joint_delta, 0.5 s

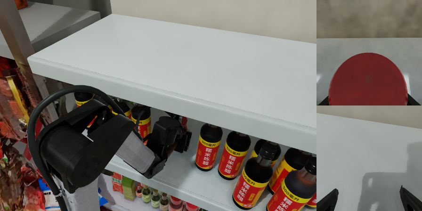R joints -19 67 103 -70 -15 -11, 274 -275 419, 85 -1 -52, 0 -100 2, 92. L joints -29 98 33 43 -14 -4, 400 58 88, 91 -22 -36, -24 -97 -2, 73. Camera -132 39 638, 76 12 -64, 16 -99 0

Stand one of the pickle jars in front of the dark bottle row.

L418305358503427467459
